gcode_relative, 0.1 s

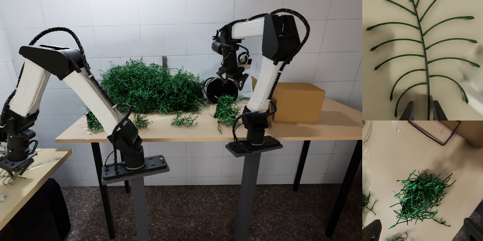R 248 -271 258, 22 -34 -91, -96 -24 -14, 93. L 177 633 19, 20 34 -92, 88 -48 1, 22. Camera -587 265 471, 88 -29 -38, -32 -95 -1

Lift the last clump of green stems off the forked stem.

T1 G91 G1 X2.9 Y-0.1 Z-7.1 A-0.1 B0.1 C-0.6 S94.0
T2 G91 G1 X0.5 Y-6.4 Z13.9 A-0.2 B0.1 C-0.3 S22.1
